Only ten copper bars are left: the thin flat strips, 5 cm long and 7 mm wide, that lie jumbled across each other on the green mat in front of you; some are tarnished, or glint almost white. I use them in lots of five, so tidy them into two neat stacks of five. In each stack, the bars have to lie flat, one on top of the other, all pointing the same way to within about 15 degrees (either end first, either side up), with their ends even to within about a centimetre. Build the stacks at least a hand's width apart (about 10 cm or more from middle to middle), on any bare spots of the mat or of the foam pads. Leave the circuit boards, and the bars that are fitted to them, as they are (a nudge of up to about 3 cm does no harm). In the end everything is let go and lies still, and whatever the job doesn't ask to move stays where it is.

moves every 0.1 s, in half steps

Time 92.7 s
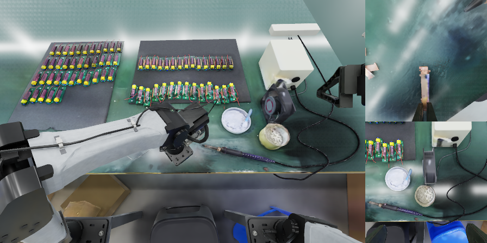C564 R580570297503588547600497499092 L491640287501600502560501420006

L498506500
hold
hold
L500500500500500500517
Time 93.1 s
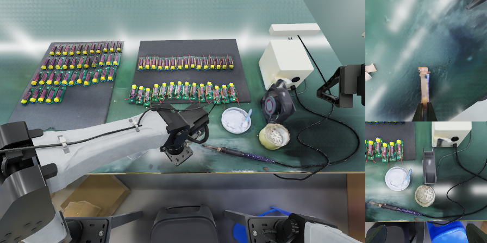C564 R580570297503588547600497499092 L490641287500600501560501420008

L500500500500500500517
L500500500500500500512
hold
hold
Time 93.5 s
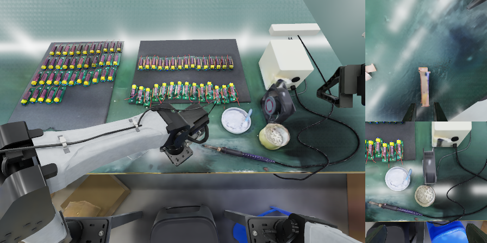C564 R580570297503588547600497499092 L490641287500600501560501420021

hold
L504472506506500494500
L511444509511500485500
L504440522506488494500
L494436533500476500500
L499442568502454498500
L505458600506436494500
